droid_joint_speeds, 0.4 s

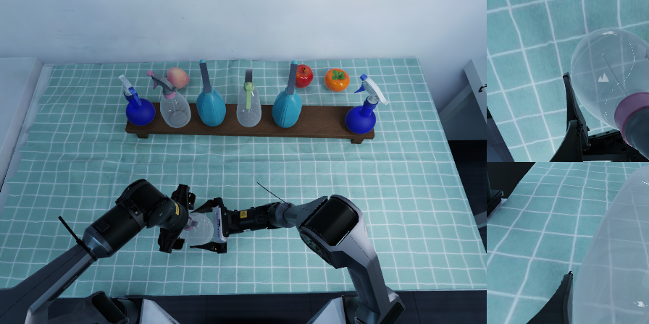R joints 42 126 -52 -58 -64 13, 205 122 51, -7 96 -28, 99 9 5, 82. L joints -39 78 -59 -1 69 -119, 195 131 158, 7 -9 -99, 97 -22 8, 71. Camera 22 -18 857, 43 1 -90, -1 -100 -2

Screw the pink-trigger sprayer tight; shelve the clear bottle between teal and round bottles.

[0.00, 0.00, 0.00, 0.00, 0.00, 0.01, 0.58, 0.00, -0.01, 0.02, 0.00, -0.02, 0.01, 0.70]
